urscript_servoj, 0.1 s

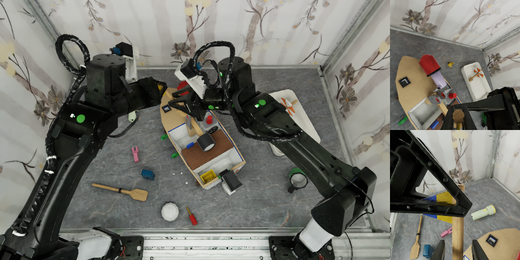R joints 37 103 102 -20 -36 -7, 363 89 323, 23 91 -33, 95 -29 -14, 30. L joints -20 83 95 -43 16 -34, 376 123 362, 68 -53 -51, -20 -80 57, 11. Camera 2 36 858, 45 0 -89, 0 -100 0
servoj([0.6439, 1.7944, 1.7764, -0.3418, -0.6298, -0.1184]) # right
rq_move(180) # right
servoj([-0.3564, 1.4481, 1.6610, -0.7446, 0.2802, -0.5954]) # left
rq_move(227) # left

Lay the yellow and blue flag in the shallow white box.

servoj([0.6468, 1.7906, 1.7773, -0.3246, -0.6197, -0.0999]) # right
rq_move(177) # right
rq_move(255) # left
